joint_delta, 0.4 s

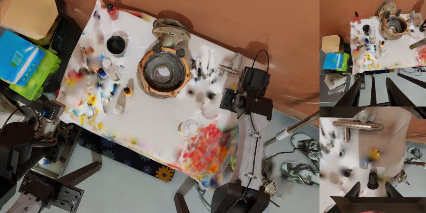R joints 5 138 119 -61 0 0, 507 -218 45, 17 2 -99, 8 -100 0, 53. L joints -8 59 72 -67 0 0, 249 224 277, 60 -8 -80, -14 -99 -1, 49. Camera 314 -15 972, 9 3 -100, 35 -94 1

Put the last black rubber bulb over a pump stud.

R501509456544498492501 L500500500500500500501
